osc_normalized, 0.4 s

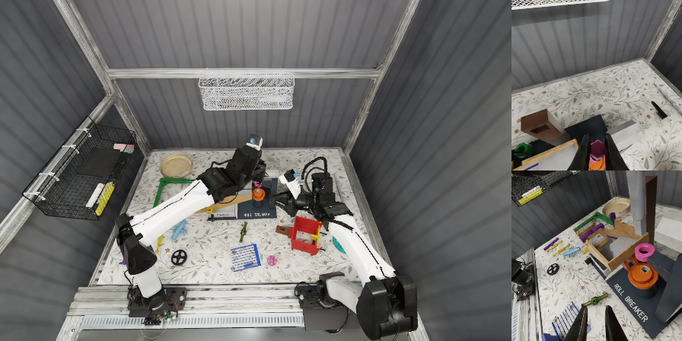R 279 -124 232, 35 86 -37, 80 -48 -36, 16. L 380 -65 324, 81 -35 -47, -38 -92 2, 12. Camera -119 -55 894, 63 0 -78, -1 -100 -1

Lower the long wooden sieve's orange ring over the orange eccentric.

[-0.002, -0.001, 0.005, 0.000, 0.000, 0.000, 0.67, 0.004, 0.002, -0.081, 0.000, 0.000, 0.000, 1.00]
